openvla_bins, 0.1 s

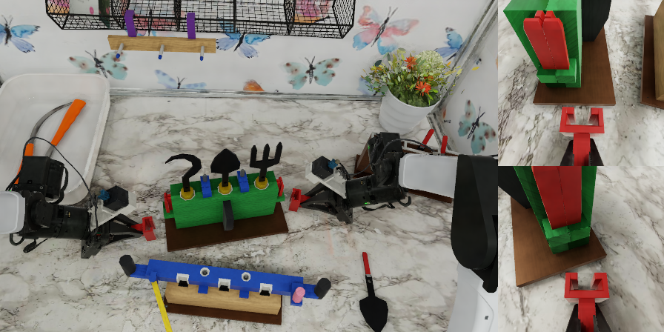R 124 75 796, -85 22 48, 14 -78 61, 11. L -220 123 717, 78 20 59, 20 82 -54, 12. Camera 698, 6 -59 -80

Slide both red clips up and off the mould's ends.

128 128 128 128 128 128 0 128 125 127 131 130 128 0
